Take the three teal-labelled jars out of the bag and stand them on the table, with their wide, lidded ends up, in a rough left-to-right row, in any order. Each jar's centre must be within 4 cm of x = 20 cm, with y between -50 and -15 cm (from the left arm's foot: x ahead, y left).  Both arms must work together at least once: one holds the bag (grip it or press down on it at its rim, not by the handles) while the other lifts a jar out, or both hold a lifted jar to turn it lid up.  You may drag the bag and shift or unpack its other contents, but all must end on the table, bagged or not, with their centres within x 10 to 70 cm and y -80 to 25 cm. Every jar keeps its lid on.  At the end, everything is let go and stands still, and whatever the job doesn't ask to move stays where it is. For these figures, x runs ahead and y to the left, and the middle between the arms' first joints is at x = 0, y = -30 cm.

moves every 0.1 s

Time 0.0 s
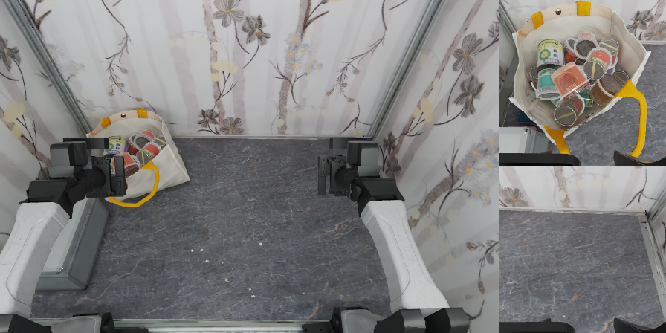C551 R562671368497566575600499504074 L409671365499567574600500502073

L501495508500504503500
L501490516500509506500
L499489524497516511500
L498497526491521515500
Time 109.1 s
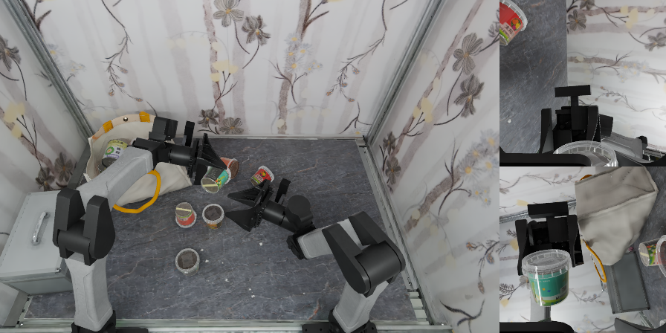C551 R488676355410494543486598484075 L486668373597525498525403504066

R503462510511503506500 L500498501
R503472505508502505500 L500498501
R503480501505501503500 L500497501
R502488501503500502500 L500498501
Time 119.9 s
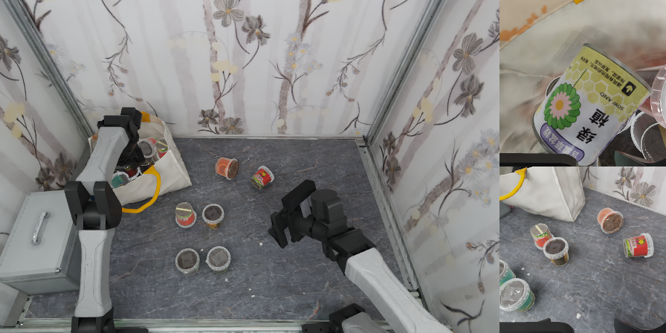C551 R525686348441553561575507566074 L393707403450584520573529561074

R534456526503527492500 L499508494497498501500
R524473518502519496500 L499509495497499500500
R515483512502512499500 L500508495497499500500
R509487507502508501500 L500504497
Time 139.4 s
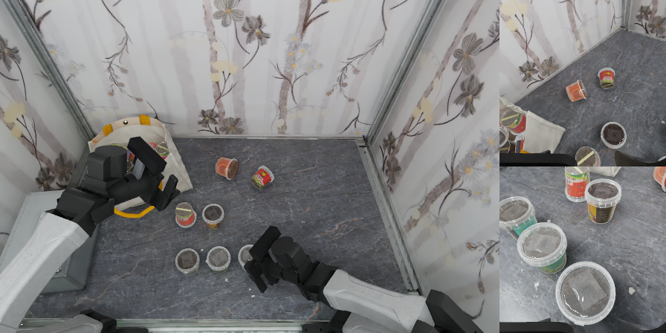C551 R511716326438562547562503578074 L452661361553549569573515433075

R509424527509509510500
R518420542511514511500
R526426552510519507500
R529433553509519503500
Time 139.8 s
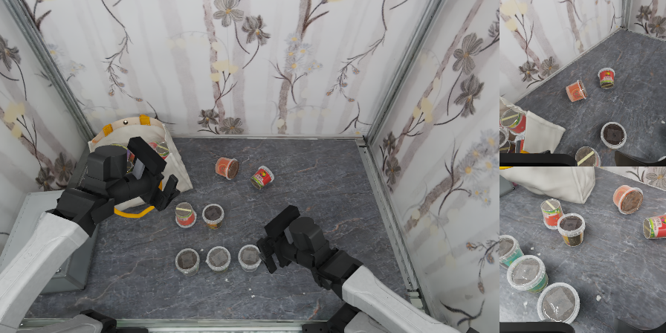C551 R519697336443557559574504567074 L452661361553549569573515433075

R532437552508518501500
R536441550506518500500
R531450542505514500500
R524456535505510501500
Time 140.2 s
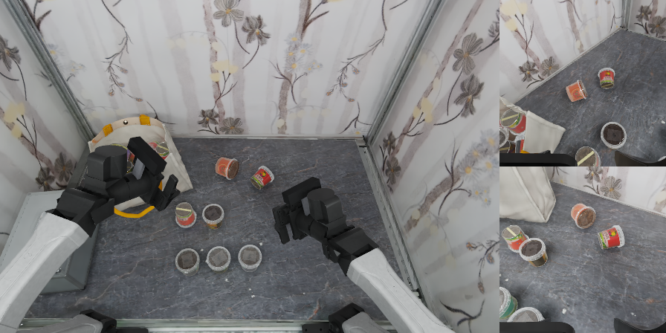C551 R530684348456557569585503552074 L452661361553549569573515433075

R513468523505505501500
R506476516505502501500
R502481511505501500500
R502482512505501500500
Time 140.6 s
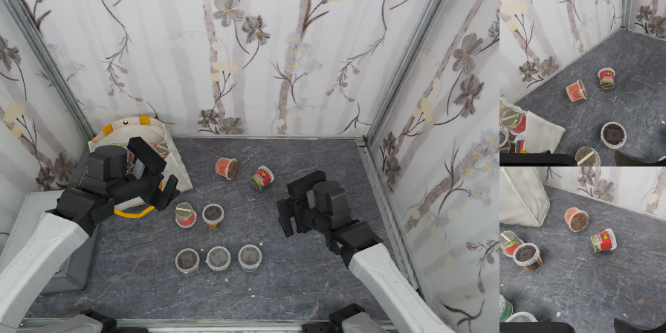C551 R532682350457558570586503551074 L452661361553549569573515433075

R502481512505502501500
R502481512505502501500
R502484510504502501500
R501491506
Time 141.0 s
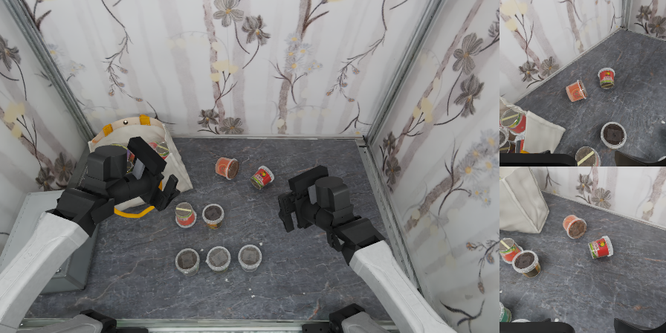C551 R532678353457555572587502550074 L452661361553549569573515433075

R501496504
R501499502
R501499502
R501498501
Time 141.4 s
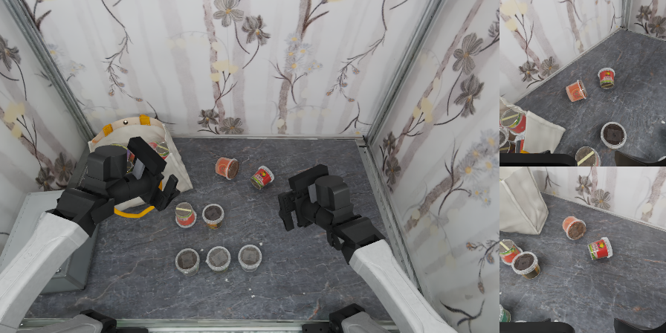C551 R532677353458555572587502550074 L452661361553549569573515433075

R501499501
hold
hold
hold
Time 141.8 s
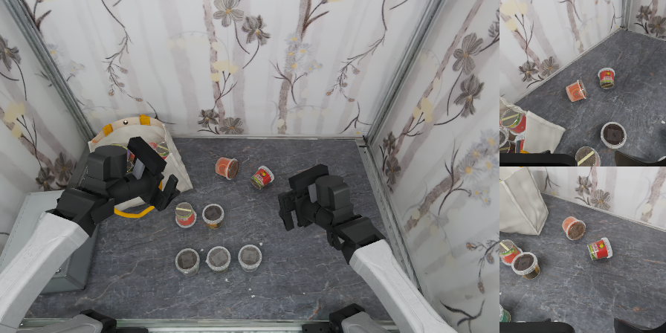C551 R532677353458555572587502550074 L452661361553549569573515433075

hold
hold
hold
hold
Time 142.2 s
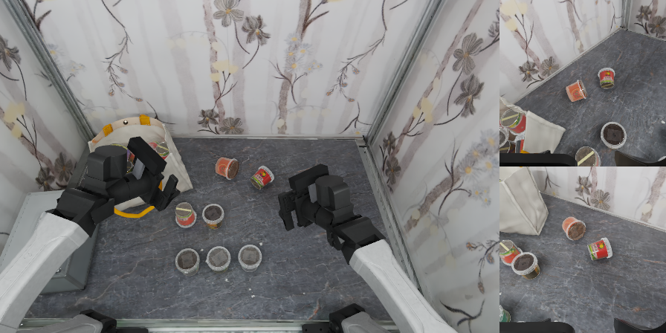C551 R532677353458555572587502550074 L452661361553549569573515433075

hold
hold
hold
hold
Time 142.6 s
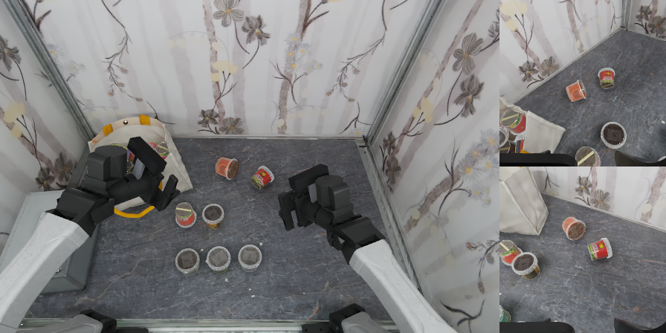C551 R532677353458555572587502550074 L452661361553549569573515433075

done
